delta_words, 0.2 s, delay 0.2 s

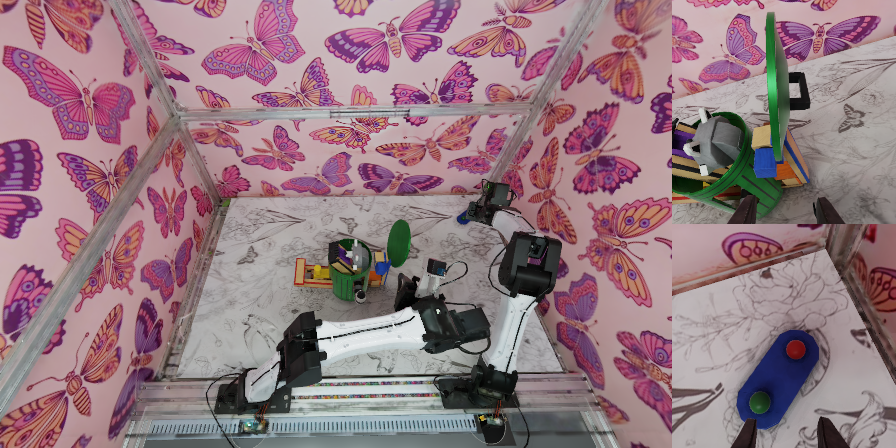R 527 814 698, 18 73 66, 95 4 -31, 35. L 176 638 330, -8 37 93, 96 29 -3, 36. Camera 888, -1 78 62, 100 1 0

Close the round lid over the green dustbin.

R right 13 down 16 away 12 tipaway 1 cw 1 tipright 2 close 1 L left 5 up 4 away 12 tipaway 2 ccw 1 open 1
